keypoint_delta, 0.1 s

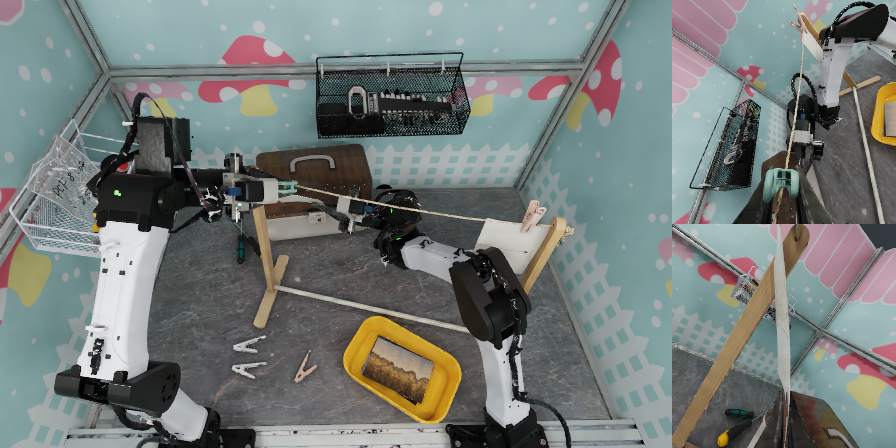R -45 625 535, -97 -22 8, 20 -56 81, 4. L -86 451 421, 92 29 27, -1 71 -71, 19. Camera 930, 0 79 61, 100 0 0

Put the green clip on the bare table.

R501502500500498505498504498 L500499498499496504499505495
